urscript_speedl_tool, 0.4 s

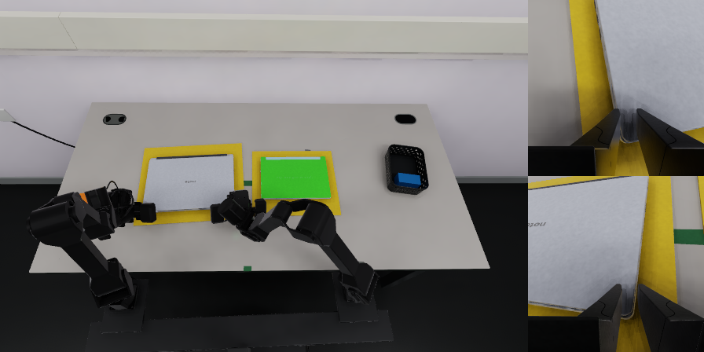R -86 969 452, -31 61 73, 95 20 24, 17. L -404 967 431, 24 74 62, 97 -22 -11, 16. Camera 1000, 2 86 50, 100 -2 0

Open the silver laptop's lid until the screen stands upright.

speedl(in_tool([0.001, -0.016, -0.001, 0.04, 0.01, -0.01]), a=5) # right
rq_move(203) # right
speedl(in_tool([-0.003, 0.011, 0.002, -0.02, 0.00, 0.00]), a=5) # left
rq_move(203) # left
